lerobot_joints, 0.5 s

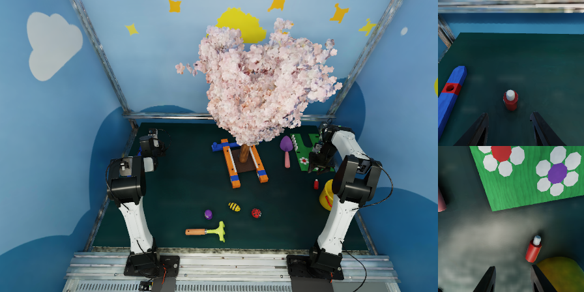R joints -10 124 106 -78 -3 -2, 386 -395 75, -8 7 -99, -22 -97 -5, 37. L joints 10 121 67 24 4 2, 551 384 56, 87 7 -50, 8 -100 0, 44. Camera -126 62 870, 64 0 -77, 1 -100 1
{"right_j1.pos": -10.4, "right_j2.pos": 124.4, "right_j3.pos": 106.3, "right_j4.pos": -77.7, "right_j5.pos": -3.2, "right_j6.pos": -2.1, "right_grip.pos": 41, "left_j1.pos": 10.1, "left_j2.pos": 121.1, "left_j3.pos": 66.9, "left_j4.pos": 23.8, "left_j5.pos": 4.4, "left_j6.pos": 1.9, "left_grip.pos": 48}

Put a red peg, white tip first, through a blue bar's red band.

{"right_j1.pos": -13.2, "right_j2.pos": 127.3, "right_j3.pos": 106.8, "right_j4.pos": -77.0, "right_j5.pos": 0.0, "right_j6.pos": -2.8, "right_grip.pos": 42, "left_j1.pos": 10.1, "left_j2.pos": 121.1, "left_j3.pos": 66.9, "left_j4.pos": 23.8, "left_j5.pos": 4.4, "left_j6.pos": 1.9, "left_grip.pos": 49}
